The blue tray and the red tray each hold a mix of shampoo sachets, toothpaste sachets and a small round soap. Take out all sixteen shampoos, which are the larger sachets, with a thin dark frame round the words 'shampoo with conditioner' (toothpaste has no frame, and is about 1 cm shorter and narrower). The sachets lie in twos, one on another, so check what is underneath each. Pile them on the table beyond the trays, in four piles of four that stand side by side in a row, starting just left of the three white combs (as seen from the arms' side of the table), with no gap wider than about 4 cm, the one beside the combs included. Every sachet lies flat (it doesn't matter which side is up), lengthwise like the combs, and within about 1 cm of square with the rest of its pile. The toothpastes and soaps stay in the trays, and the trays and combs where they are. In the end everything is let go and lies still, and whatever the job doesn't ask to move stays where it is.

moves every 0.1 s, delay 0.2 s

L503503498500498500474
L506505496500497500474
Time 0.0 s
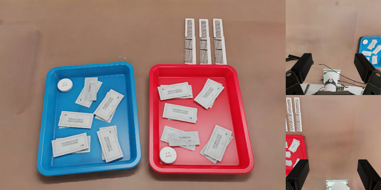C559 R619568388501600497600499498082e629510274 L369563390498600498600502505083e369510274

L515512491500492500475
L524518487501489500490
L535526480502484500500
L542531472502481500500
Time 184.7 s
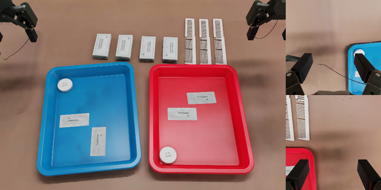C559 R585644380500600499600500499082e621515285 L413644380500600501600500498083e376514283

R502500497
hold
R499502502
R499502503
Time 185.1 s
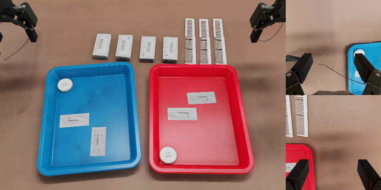C559 R586643377500600499600500499082e622513281 L413644380500600501600500498083e376514283

R499502502
R499502502
R499502502
R499502502
R499502502
R499502502
R499502502
R499502503
R499501503
R499500503
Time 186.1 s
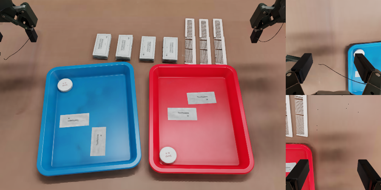C559 R586644377500600499600500499082e622513281 L413644380500600501600500498083e376514283

R499499502
R499499502
hold
hold
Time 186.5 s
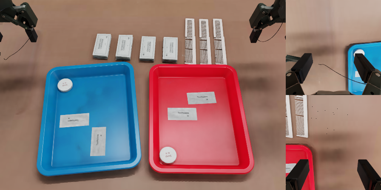C559 R586644377499600499600501499082e622514282 L413644380500600501600500498083e376514283

hold
hold
hold
hold
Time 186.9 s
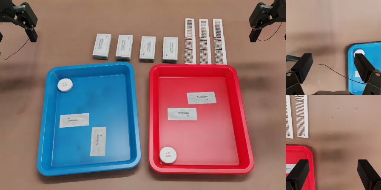C559 R586644378499600500600501499082e622514282 L413644380500600501600500498083e376514283

done
